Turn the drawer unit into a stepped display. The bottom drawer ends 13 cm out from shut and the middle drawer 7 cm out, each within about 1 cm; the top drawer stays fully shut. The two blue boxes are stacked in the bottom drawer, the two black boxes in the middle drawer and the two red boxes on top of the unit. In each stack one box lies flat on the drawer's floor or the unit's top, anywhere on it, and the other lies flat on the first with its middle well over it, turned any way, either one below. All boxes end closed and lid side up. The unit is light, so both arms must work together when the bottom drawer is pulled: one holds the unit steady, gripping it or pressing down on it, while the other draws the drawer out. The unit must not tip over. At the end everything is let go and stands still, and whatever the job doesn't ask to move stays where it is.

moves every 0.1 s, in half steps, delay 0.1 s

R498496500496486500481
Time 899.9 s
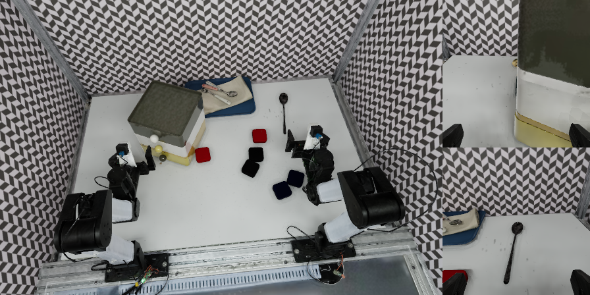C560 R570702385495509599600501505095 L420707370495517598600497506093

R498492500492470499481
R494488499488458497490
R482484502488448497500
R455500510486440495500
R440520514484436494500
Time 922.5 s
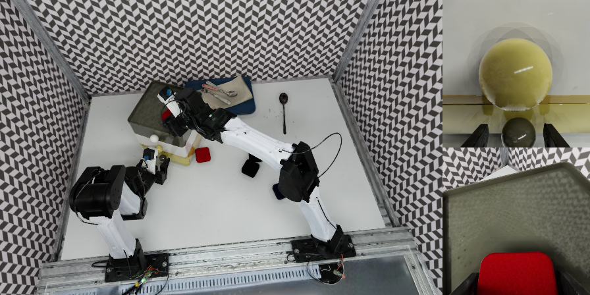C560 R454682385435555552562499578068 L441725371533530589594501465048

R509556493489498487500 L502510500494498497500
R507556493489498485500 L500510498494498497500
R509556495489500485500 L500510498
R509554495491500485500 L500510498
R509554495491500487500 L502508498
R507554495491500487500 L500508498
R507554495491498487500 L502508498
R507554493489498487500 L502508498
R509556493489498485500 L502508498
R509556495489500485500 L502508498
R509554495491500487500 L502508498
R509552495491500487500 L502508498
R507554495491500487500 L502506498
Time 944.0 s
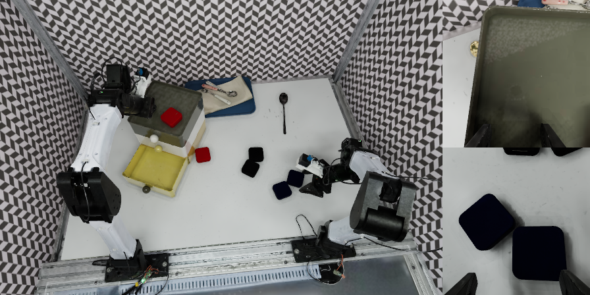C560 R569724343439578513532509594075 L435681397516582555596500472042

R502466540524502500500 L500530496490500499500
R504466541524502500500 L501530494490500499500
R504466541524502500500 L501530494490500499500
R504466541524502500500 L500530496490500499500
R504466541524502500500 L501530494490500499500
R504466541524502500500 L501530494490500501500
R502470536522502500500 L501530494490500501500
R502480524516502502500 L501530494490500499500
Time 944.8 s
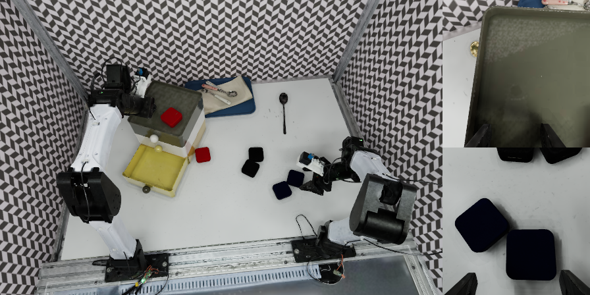C560 R569722345439577518533504594075 L435681397516582555596500473042

R501492512508500501500 L501530494490500499500
R499496508 L501528494490500499500
R499498506 L501530494490502499500
R501498506 L500530496490500499500
R501498506 L498530496490500501500
R501498506 L498530496490500501500
R501498506 L499528494490500501500
R501498506 L501530494490502499500
R501498506 L501530494490502499500
R501498506 L501530494490500499500
R501498506 L498530496490500501500
R499504506502500500505 L498530496490500501500
R499510506502500500505 L498530496490500501500
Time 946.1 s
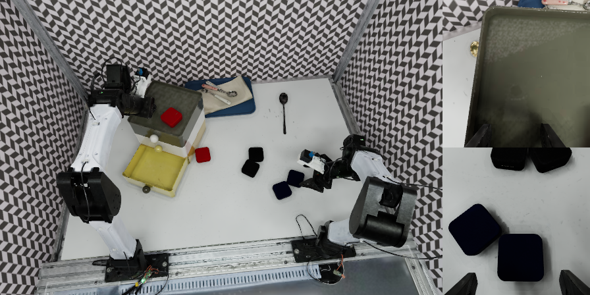C560 R569720347439576522533500594077 L435681397516582555596500473042

R499516506 L501530494490500499500
R498522504 L501530494490502499500
R496524500 L501530494490502499500
R494528495 L499530494490500501500
R493530493 L498530496490500501500
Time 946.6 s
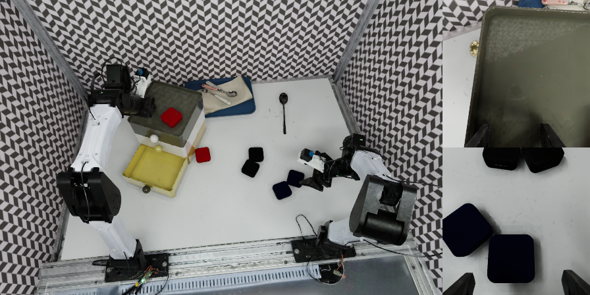C560 R570721350439576524533497594079 L435681397516582555596500473042

R491532493 L498530496490500501500
R491532493 L501530494490502499500
R493526493 L501530494490502499500
R491526493 L501530494490500499500
R491528493 L498530496490500501500
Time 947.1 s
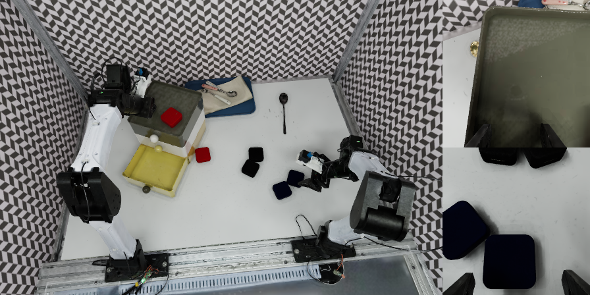C560 R570725350439576524534497594079 L435681397516582555596500473042

R487530491 L498530496490500501500
R489532491494502501500 L499530494490500501500
R489526493 L501530494490502499500
R491528493 L501528494490502499500
R491528493 L501530494490500499500
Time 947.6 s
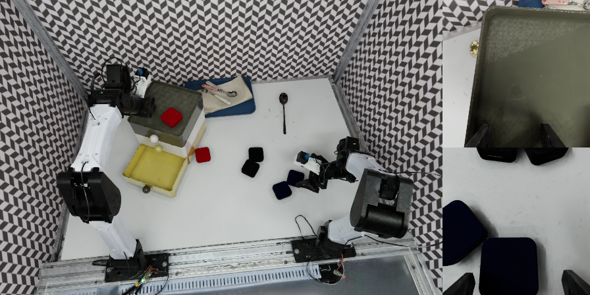C560 R568727351439576524534497594079 L435681397516582555596500473042

R491532491 L498530496490500501500
R489532489 L498530496490500501500
R491528491 L499530494490500501500
R493526487 L501530494490502499500
R495528485 L501530494490502499500
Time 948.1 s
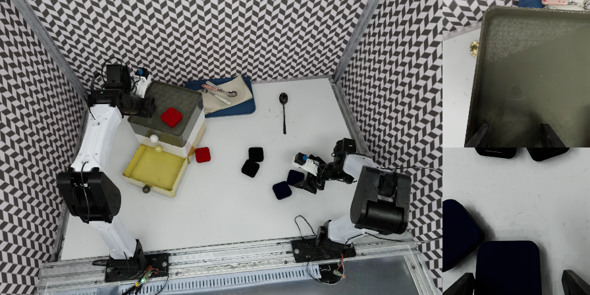C560 R567731351439576524534497594079 L435681397516582555596500473042

R496530481 L501530494490500499500
R496532481 L498530496490500501500
R496528483 L498530496490500501500
R498526484 L499530494490500501500
R498526482 L501530494490502499500
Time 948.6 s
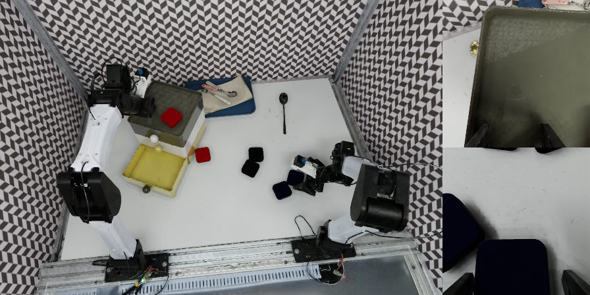C560 R567733350439576524534498594079 L435681397516582555596500473042

R498528480 L501530494490502499500
R498530478 L500530496490500499500
R500530478 L498530496490500501500
R500500500500500500500 L498530496490500501500
R500500500500500500500 L499530494490500501500
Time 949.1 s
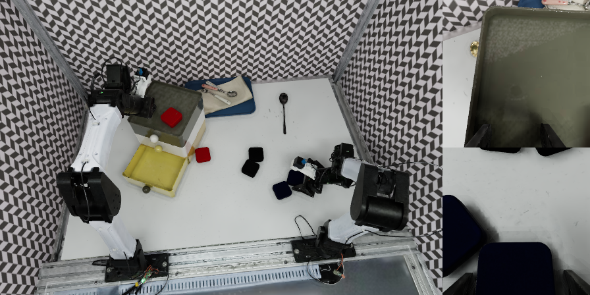C560 R566734349437574525534497594079 L435681397516582555596500473042

L501530494490502499500
L501528494490502499500
L501530494490500499500
R500502498500500498460 L498530496490500501500
R500502498500500498460 L498530496490500501500
R500502498500500500460 L499530494490500501500
